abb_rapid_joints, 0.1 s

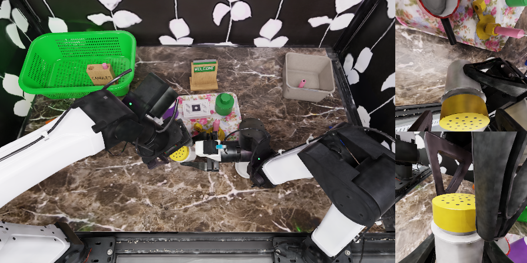R joints 35 107 30 63 -54 -27, 236 25 122, 1 99 -13, 96 2 27, 49. L joints -46 86 72 -55 14 -71, 223 41 170, 7 -42 -90, 42 -81 41, 73. Camera -3 -2 719, 45 -1 -89, 0 -100 1
T_ROB_R: MoveAbsJ [34.9,106.8,30.4,63.2,-54.4,-26.5], vmax, fine, tool0;
T_ROB_R: g_MoveTo 48.8;
T_ROB_L: MoveAbsJ [-46.1,85.9,72.1,-54.7,13.5,-70.9], vmax, fine, tool0;
T_ROB_L: g_MoveTo 73.1;

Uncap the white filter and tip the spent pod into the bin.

T_ROB_R: g_MoveTo 36.0;
T_ROB_L: MoveAbsJ [-46.3,85.9,71.9,-54.4,12.5,-71.1], vmax, fine, tool0;
T_ROB_L: g_MoveTo 73.7;
